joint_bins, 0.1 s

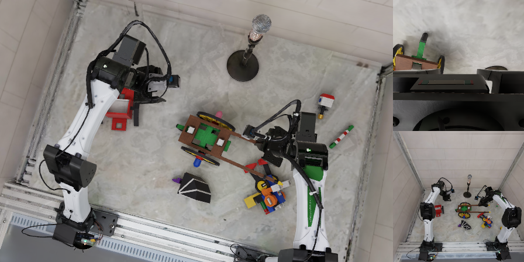R joints 7 106 92 -66 -27 -69, 372 -178 157, 8 47 -88, -98 19 1, 10. L joints -8 126 122 -73 31 65, 455 147 172, 10 -54 -84, 98 20 -1, 54. Camera 236 -15 1139, 13 3 -99, 24 -97 0

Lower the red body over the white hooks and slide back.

128 128 128 128 128 128 0 128 128 128 128 128 128 153
